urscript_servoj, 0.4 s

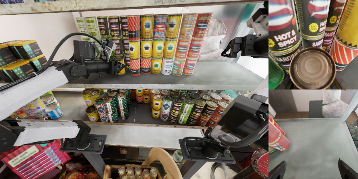R joints -43 59 103 -87 -34 -26, 193 -360 424, 83 0 -56, -1 -100 -1, 92. L joints -30 50 55 -21 8 2, 268 132 346, 76 -59 -28, -61 -79 1, 52. Camera -245 5 570, 79 8 -60, 8 -100 -4
servoj([-0.7477, 1.0293, 1.7906, -1.5110, -0.5944, -0.4592]) # right
rq_move(0) # right
servoj([-0.5201, 0.8797, 0.9593, -0.3739, 0.1429, 0.0376]) # left
rq_move(109) # left

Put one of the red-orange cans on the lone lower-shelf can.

servoj([-0.6798, 0.7753, 1.0864, -0.6000, -0.0098, -0.0074]) # left
rq_move(145) # left
